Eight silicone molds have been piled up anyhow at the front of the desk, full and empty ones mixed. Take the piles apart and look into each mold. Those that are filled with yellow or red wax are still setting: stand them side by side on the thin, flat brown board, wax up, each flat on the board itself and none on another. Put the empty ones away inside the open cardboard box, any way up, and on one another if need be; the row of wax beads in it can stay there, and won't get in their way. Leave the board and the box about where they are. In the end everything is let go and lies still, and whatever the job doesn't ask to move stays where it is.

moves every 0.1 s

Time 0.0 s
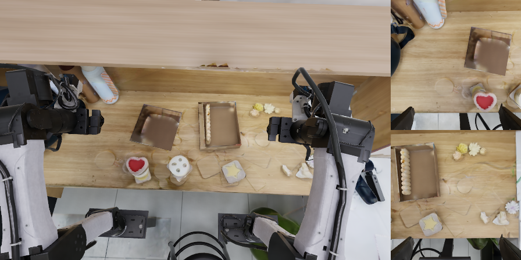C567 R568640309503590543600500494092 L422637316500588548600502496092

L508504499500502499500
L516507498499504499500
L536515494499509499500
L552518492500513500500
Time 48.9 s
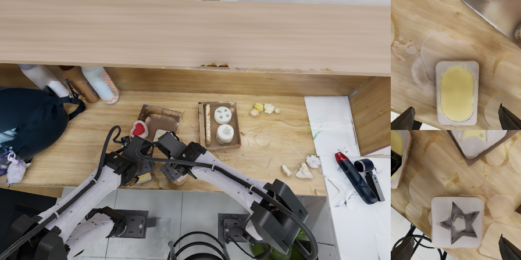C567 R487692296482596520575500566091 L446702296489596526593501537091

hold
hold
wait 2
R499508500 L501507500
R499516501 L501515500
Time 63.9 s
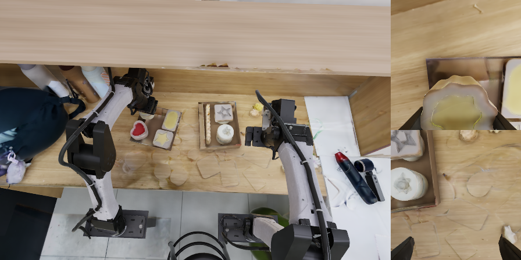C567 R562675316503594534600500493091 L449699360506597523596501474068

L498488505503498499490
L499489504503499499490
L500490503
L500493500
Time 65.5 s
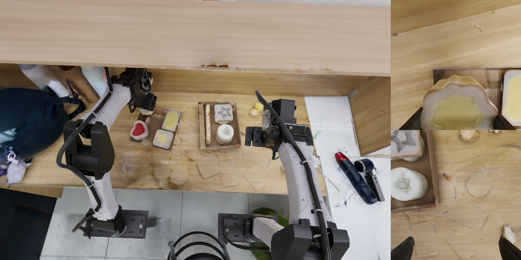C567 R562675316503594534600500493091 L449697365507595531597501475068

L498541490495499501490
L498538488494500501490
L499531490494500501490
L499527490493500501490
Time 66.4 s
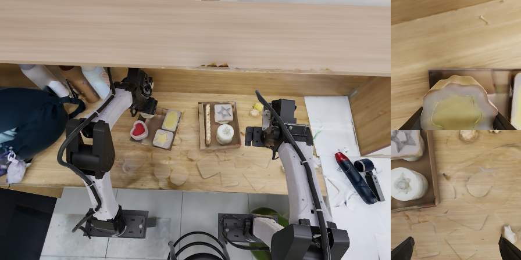C567 R562675316503594534600500493091 L449702364507595531597501475068

L499517494495500501525
L499509496497500501516
L499506497
L499504498
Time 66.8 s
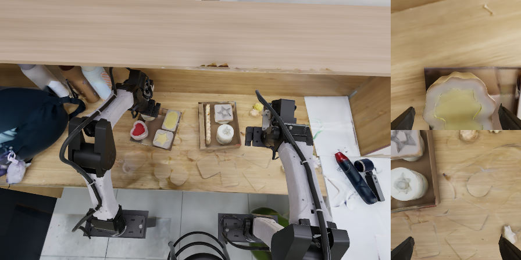C567 R562675316503594534600500493091 L449706363507596528597500475091

L499503498
L500503498
L500502499
L500493498
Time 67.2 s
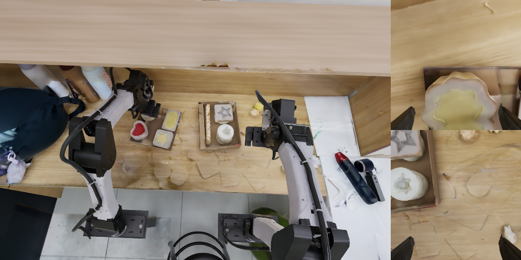C567 R562675316503594534600500493091 L448707362506596526597500475091

L500485499
L501474502
L501462508504500499500
L495451497508498499500
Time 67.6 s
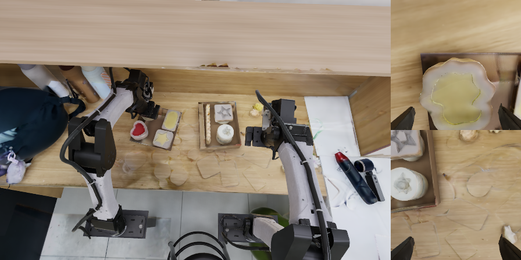C567 R562675316503594534600500493091 L448705358506598520597500475091

L488444481510495499500
L478439457510491499500
L472439444510488499500
L470446436509487500500
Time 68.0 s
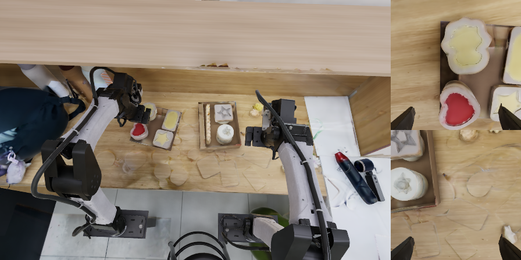C567 R562675316503594534600500493091 L441690343505596526599499484091

L469453434508487500500
L472462442507488501500
L475467451507489501500
L483476467505493501500
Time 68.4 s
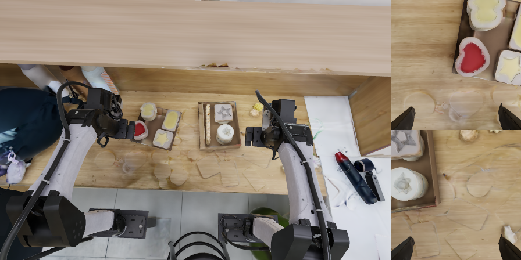C567 R562675316503594534600500493091 L432680326502595531600499495091

L487483477504495501500
L493489489504497501500
L496492494503498501500
L497492497503499501500
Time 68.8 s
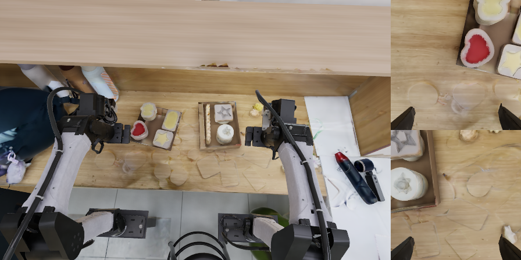C567 R562675316503594534600500493091 L430678320501595532600499499091

L497492498503499501500
L497492498503499501500
L498492498503499501500
L498493499
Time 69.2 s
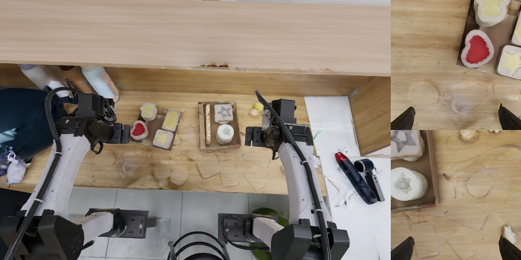C567 R562675316503594534600500493091 L429676320501594534600499499091

L498496499
hold
hold
hold
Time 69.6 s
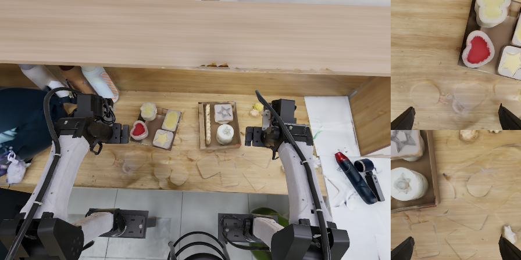C567 R562675316503594534600500493091 L429676320500594534600500500091

hold
hold
hold
hold
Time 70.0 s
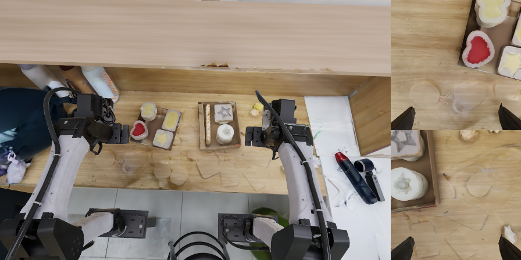C567 R562675316503594534600500493091 L429676320500594534600500500091

hold
hold
hold
hold
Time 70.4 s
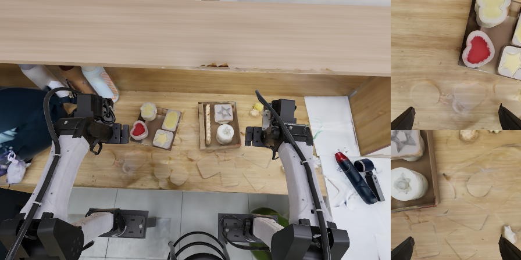C567 R562675316503594534600500493091 L429676320500594534600500500091

hold
hold
hold
hold
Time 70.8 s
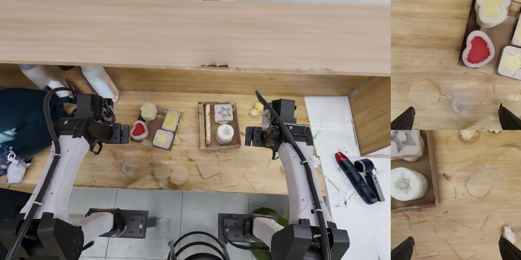C567 R562675316503594534600500493091 L429676320500594534600500500091

done
